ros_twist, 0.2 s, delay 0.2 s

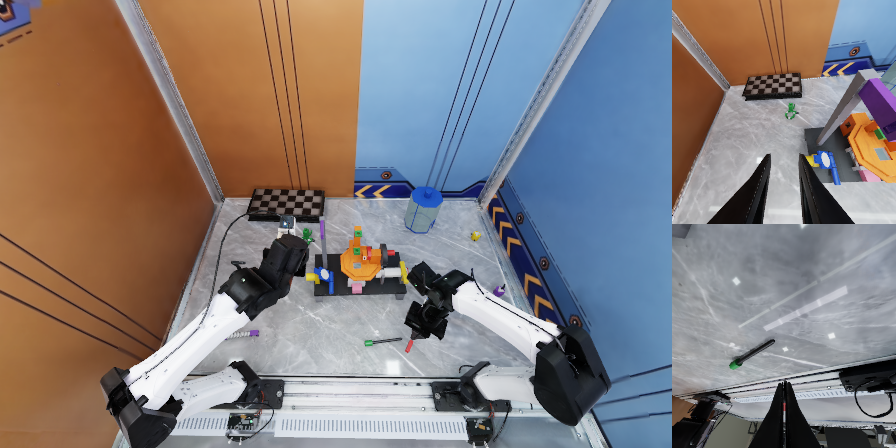R 140 -164 79, -17 22 -96, -51 -85 -10, 2. L 295 185 284, 85 3 -52, -3 -99 -10, 29. Camera -131 52 897, 64 1 -77, 1 -100 -1

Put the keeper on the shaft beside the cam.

right_twist: {linear: {x: 0.158, y: 0.092, z: 0.163}, angular: {x: 0.78, y: -0.60, z: 0.11}}
right_gripper: {position: 0.000}
left_twist: {linear: {x: -0.076, y: -0.166, z: -0.003}, angular: {x: -0.89, y: -0.54, z: -0.29}}
left_gripper: {position: 0.030}
